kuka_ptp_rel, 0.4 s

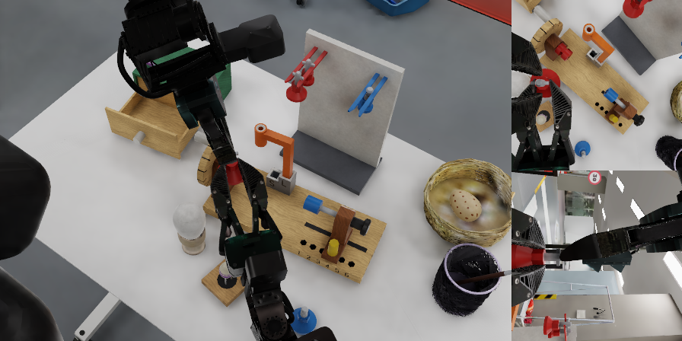R joints -32 -41 81 -89 -36 -46 -11, 439 26 222, 63 74 24, 76 -65 0, 19. L joints -101 32 -93 -95 151 63 59, 436 31 260, 19 -16 -97, -64 -77 0, 22. Camera 18 -325 967, 47 34 -81, 59 -81 0

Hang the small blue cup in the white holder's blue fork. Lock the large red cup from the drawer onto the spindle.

R: GRIP(0.0)
L: PTP_REL {A1 -1.85, A2 0.29, A3 -0.23, A4 -0.20, A5 2.50, A6 0.41, A7 1.05}
L: GRIP(23.0)
